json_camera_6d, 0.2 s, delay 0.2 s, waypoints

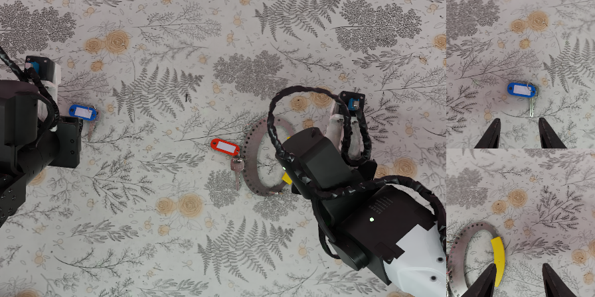R 153 5 689, 10 -39 92, 99 16 -3, 49. L -241 -39 704, 6 -36 93, 99 11 -2, 40. Camera 753, 1 -21 -98
{"right": {"position": [0.153, 0.005, 0.689], "rotation": [0.138, -0.908, -0.395, 0.986, 0.164, -0.033], "gripper": 0.049}, "left": {"position": [-0.241, -0.039, 0.704], "rotation": [0.091, -0.925, -0.368, 0.994, 0.107, -0.021], "gripper": 0.040}}

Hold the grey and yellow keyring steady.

{"right": {"position": [0.131, 0.030, 0.696], "rotation": [0.236, -0.944, -0.229, 0.964, 0.257, -0.065], "gripper": 0.040}, "left": {"position": [-0.234, -0.028, 0.713], "rotation": [0.100, -0.953, -0.288, 0.994, 0.109, -0.015], "gripper": 0.032}}
